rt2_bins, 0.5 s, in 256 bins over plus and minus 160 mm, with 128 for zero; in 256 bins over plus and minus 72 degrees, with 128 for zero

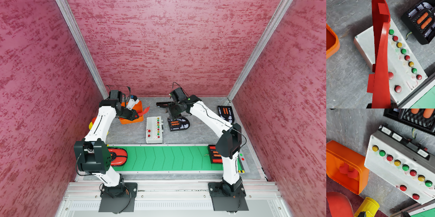R 397 24 202, 29 44 -85, -82 -35 -46, 32. L 375 226 214, 34 -49 -81, -49 -82 29, 16. Camera -120 67 892, 64 -1 -77, -1 -100 1

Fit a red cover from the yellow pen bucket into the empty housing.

0 128 128 128 128 128 128 167 138 47 91 91 164 124 255
